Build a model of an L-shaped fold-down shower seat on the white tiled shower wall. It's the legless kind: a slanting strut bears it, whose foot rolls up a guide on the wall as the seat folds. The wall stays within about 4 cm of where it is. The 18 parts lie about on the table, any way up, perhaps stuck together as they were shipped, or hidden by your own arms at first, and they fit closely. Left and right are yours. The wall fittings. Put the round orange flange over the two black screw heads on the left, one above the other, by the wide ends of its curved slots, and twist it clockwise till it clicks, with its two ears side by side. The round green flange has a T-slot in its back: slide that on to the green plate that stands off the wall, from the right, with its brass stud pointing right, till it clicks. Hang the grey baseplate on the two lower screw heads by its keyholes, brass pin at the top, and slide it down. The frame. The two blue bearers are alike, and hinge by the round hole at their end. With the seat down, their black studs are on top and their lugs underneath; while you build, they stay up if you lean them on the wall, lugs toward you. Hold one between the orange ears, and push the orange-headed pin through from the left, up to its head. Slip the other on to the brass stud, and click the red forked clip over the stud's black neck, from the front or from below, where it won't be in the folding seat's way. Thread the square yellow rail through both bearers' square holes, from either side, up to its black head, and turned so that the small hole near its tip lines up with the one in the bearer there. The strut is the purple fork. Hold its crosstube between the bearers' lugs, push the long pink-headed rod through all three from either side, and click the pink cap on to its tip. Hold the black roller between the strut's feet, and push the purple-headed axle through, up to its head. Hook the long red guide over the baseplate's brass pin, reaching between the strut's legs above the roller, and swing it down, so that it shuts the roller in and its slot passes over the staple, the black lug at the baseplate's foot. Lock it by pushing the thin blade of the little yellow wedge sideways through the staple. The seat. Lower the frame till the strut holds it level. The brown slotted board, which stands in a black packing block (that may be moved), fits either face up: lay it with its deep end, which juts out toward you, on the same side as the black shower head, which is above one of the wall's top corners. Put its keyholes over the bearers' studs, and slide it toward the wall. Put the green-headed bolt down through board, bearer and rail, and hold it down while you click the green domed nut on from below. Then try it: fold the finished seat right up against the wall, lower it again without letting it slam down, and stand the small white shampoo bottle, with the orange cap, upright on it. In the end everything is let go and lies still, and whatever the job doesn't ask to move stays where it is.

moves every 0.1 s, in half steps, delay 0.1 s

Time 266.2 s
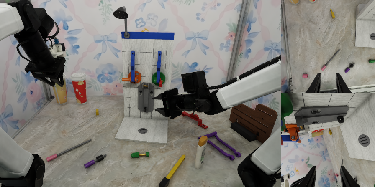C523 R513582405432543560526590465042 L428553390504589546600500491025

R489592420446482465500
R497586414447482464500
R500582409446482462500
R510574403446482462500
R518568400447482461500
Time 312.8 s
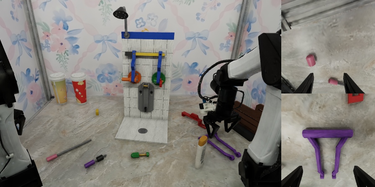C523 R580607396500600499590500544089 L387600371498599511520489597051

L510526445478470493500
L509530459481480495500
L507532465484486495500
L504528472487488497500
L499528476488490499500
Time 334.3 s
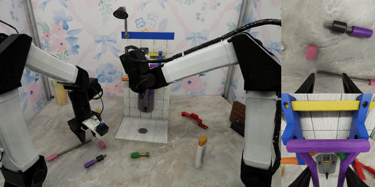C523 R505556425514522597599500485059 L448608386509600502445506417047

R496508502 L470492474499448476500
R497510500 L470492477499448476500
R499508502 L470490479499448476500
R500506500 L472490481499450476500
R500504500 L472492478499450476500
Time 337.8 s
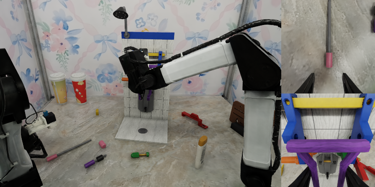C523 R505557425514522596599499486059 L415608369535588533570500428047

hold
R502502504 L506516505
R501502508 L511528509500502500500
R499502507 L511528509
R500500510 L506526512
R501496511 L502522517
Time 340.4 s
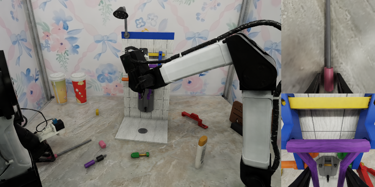C523 R505558428514522596599500486059 L419618373535587534569500427014

R503502510 L498502499499500502494
R500504510 L498502499499500502494
R498502509 L498502499499500502494
R499500507
R498500506
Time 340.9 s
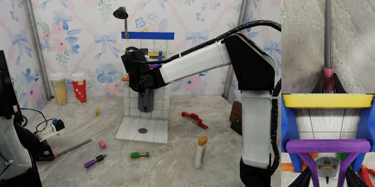C523 R506558430514522596599499485059 L419618373535587534569500427014

R499498504
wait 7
L498480499
L500460497
L502438507503504502490
L505420519509506502490
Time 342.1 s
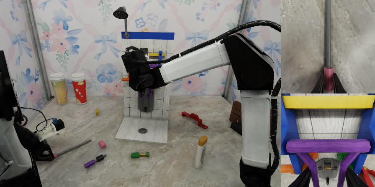C523 R505558431514522596599499486059 L419615372534588532568501427014

L517410546519516502490
L528406565527522501490
L535402581533528503490
L536398590539528502490
L536392594544530502490
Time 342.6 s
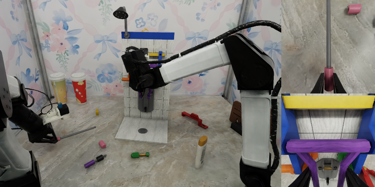C523 R505558431514522596599499486059 L423601383533586538555515418014

L535392598546530500490
L533392600547532501490
L535390604549534503490
L537386602550536504490
L537384602552538505490
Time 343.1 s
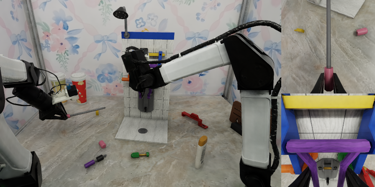C523 R505558431514522596599499486059 L428585400538578549539535415014

L537382602551538507490
L538382601551540507490
L539382599551540507490
L539380596553540506490
L538380594553542506490
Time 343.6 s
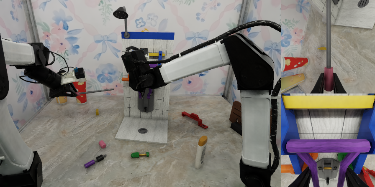C523 R505558431514522596599499486059 L434569419544568558518556419014

L540378592553542506490
L541378591552542508490
L540378588552544508490
L541402561542534505490
L539430531532526502490
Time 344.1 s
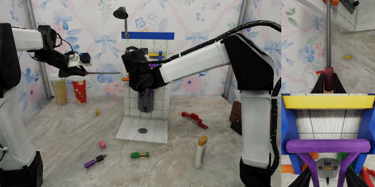C523 R505558431514522596599499486059 L439552437553556563498575434014

L538454507521518499490
L533458506518514499490
L527456508518512499490
L524456509517510498490
L523454510517508498490
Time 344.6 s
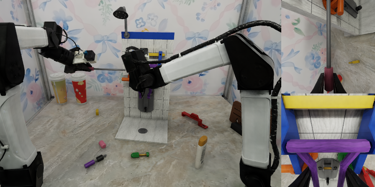C523 R505558431514522596599499486059 L445551437556555562494577437014

L519454512518508499490
L513456513517506498490
L506458512517504498490
L501460511515504497490
L503462510514504498490
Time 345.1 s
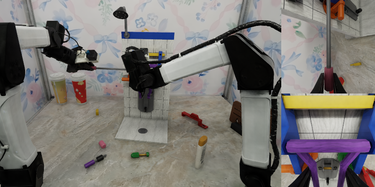C523 R505558431514522596599499486059 L447550437557554562493578438014

L503462510514504498490
L504466508512504497490
L503478505510504497490
L503490500
L501496498
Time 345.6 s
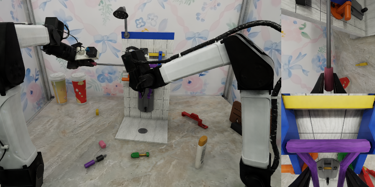C523 R505558431514522596599499486059 L447546439559550564492582443014

hold
hold
hold
hold
L504502501
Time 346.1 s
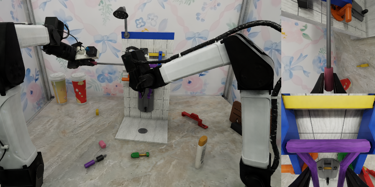C523 R505558431514522596599499486059 L448545439560549564492582444014

L510504503
L510504503
L508504503
L506506502
L502506501
L500508503
L500508503
L500508503
L499508502
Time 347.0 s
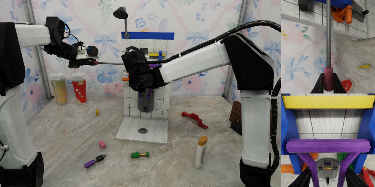C523 R505558431514522596599499486059 L449545439560548564492583445014

L499508502
L497508500
L499506502
L500506500
L500506500
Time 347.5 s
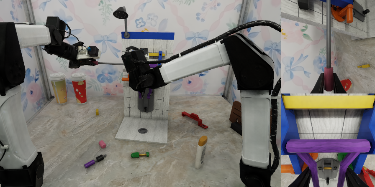C523 R505558431514522596599499486059 L449545439559549564492583444014

L500506500
hold
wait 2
L504502498
L508502499
L512500497
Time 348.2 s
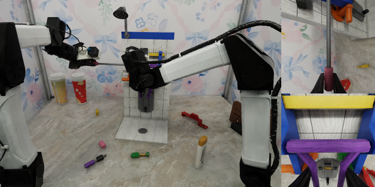C523 R505558431514522596599499486059 L449546439559549564492582443014

L512496497
L512496497
L512494497
L517494495
L521490493
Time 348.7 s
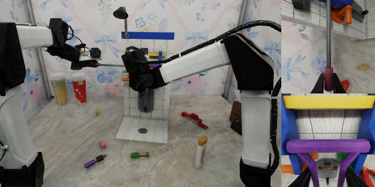C523 R506558431514522596599499485059 L451547440558550564493582443014

L526490490
L530488488
L500500500500500500490
L500500500
hold
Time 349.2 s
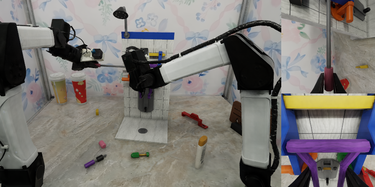C523 R506558431515522596599499485059 L451548440556551565493581442014

hold
L491496498
L478494498
L481494498
L482486494502508497490
L483474489505512497490
L494472488505510497490
